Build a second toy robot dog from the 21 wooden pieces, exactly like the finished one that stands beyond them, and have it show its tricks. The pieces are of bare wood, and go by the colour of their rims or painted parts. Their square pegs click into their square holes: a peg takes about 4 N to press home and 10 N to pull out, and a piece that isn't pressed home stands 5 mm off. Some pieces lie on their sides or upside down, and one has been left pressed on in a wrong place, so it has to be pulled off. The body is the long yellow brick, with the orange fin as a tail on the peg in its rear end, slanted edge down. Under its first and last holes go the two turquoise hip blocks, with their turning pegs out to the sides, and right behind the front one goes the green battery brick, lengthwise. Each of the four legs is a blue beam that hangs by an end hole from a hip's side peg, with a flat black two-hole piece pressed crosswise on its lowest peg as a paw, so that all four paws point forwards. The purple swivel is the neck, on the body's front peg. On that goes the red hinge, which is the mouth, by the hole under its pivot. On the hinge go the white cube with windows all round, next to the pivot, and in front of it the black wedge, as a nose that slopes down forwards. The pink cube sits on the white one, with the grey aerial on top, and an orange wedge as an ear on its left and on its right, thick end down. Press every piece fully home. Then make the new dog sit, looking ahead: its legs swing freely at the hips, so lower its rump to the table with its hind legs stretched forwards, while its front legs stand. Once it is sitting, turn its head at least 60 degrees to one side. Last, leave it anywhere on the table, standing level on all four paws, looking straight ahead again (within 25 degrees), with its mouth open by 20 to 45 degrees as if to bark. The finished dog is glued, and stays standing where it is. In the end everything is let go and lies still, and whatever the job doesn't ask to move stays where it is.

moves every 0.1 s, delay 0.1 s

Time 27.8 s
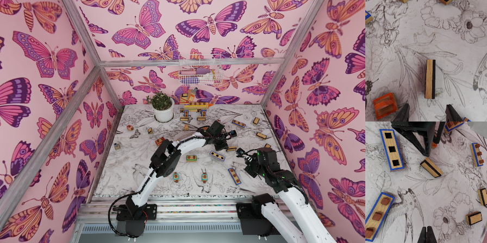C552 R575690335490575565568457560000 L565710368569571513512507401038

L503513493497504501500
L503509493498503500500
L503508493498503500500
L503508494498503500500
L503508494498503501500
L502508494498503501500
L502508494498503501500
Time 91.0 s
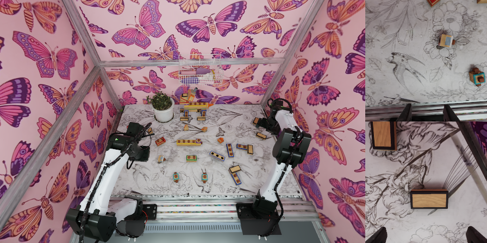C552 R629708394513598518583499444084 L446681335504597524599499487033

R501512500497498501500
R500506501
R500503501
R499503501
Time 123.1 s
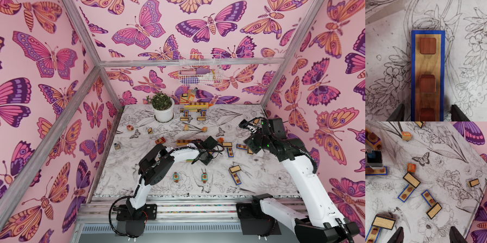C552 R573661351490576564577465554048 L532727355526593527566503425048

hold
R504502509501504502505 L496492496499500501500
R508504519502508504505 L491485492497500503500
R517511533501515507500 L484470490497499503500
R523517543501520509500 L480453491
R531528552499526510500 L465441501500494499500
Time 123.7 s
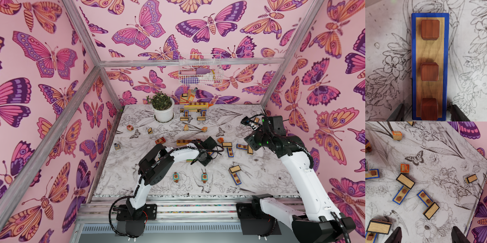C552 R578663357495577564583467546052 L529727353522595523566504425048

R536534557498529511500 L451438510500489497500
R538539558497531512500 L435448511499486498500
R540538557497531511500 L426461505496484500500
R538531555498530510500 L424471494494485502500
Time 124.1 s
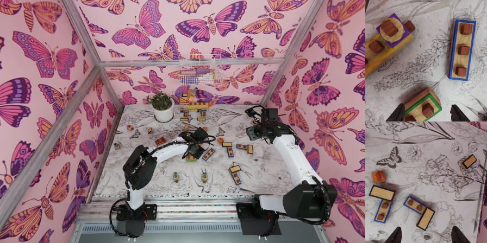C552 R590677374505582557595479521052 L513710358521594528574503433048

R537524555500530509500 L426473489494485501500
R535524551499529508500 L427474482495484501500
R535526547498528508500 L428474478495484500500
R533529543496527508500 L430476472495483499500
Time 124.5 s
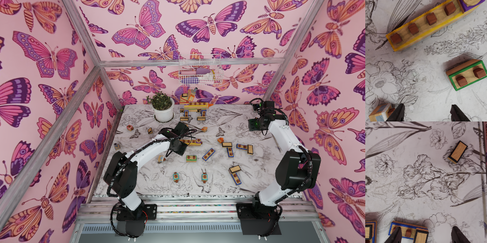C552 R602686389513586550599487497052 L491705358514595528584503446048

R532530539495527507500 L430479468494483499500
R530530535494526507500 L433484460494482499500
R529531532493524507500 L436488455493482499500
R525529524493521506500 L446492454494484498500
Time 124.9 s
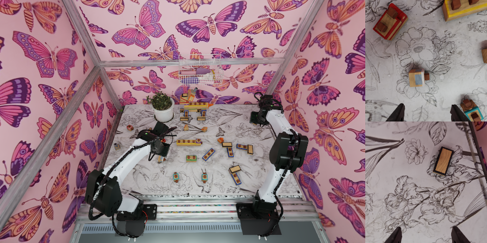C552 R613695405518588543596495471052 L467698352508596527593503464048

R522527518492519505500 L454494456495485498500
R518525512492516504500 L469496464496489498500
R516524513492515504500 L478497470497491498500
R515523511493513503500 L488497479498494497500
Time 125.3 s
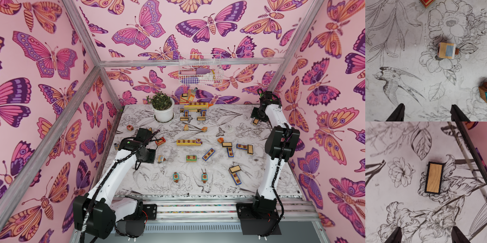C552 R622702417521591536588499452052 L448697340503597526598502483048

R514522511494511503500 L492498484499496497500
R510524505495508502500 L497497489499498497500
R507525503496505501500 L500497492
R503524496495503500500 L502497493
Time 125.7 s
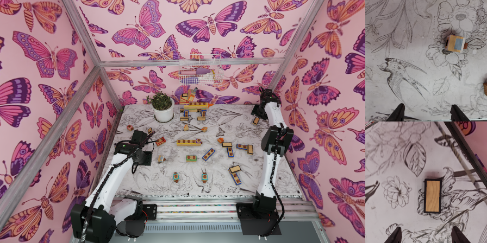C552 R626706423521591534583502444052 L445697337502597525599501487048

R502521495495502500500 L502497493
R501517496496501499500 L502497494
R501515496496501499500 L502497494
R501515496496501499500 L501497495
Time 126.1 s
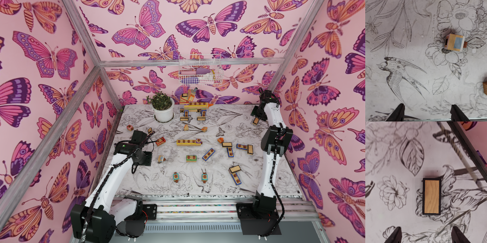C552 R627708423521592533582502443052 L445697336503597525599500487048

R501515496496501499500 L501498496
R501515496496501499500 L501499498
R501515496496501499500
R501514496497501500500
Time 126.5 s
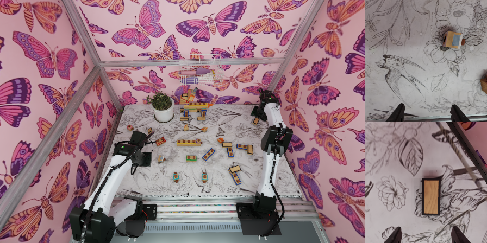C552 R627709423522592532582501443052 L445696335504597524599499487048

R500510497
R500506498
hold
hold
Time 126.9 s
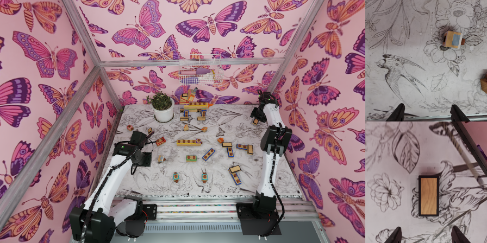C552 R627712422522593530581499442052 L445696335504597524599499487048

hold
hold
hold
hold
